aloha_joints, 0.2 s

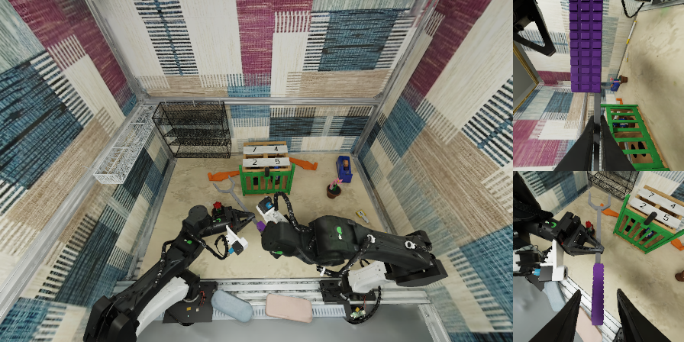R joints 86 82 101 -77 32 38, 115 1 329, 56 41 -72, 61 -79 1, 49. L joints -30 48 26 17 44 91, 196 61 256, 28 -96 -7, -7 5 -100, 7. Camera -124 30 897, 64 1 -77, -1 -100 -2
[-0.516, 0.831, 0.451, 0.300, 0.773, 1.585, 0.07, 1.503, 1.433, 1.764, -1.335, 0.564, 0.669, 0.52]

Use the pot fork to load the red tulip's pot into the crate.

[-0.520, 0.814, 0.443, 0.371, 0.762, 1.568, 0.00, 1.503, 1.433, 1.764, -1.335, 0.564, 0.669, 0.52]
